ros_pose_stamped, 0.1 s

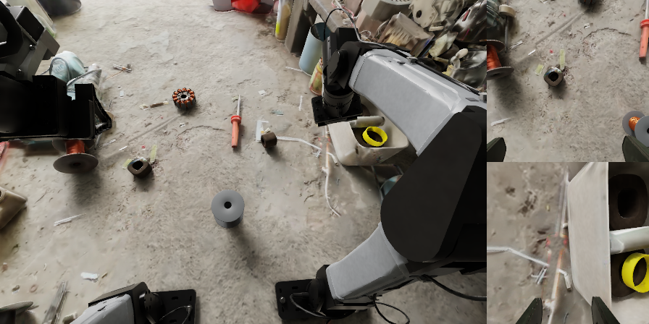R 408 -286 143, 29 -39 -87, -10 -92 38, 41. L 272 232 310, 48 -1 -88, 0 -100 1, 92. Camera 58 -2 550, 49 -6 -87, -7 -100 3
right_pose: {position: {x: 0.4084, y: -0.2857, z: 0.1430}, orientation: {x: 0.968, y: -0.018, z: 0.153, w: 0.201}}
right_gripper: {position: 0.0409}
left_pose: {position: {x: 0.2724, y: 0.2323, z: 0.3098}, orientation: {x: 0.968, y: 0.003, z: 0.250, w: 0.004}}
left_gripper: {position: 0.0922}

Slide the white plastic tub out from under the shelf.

right_pose: {position: {x: 0.3927, y: -0.3169, z: 0.1570}, orientation: {x: 0.963, y: 0.017, z: 0.151, w: 0.224}}
right_gripper: {position: 0.0413}
left_pose: {position: {x: 0.2724, y: 0.2323, z: 0.3099}, orientation: {x: 0.968, y: 0.003, z: 0.250, w: 0.004}}
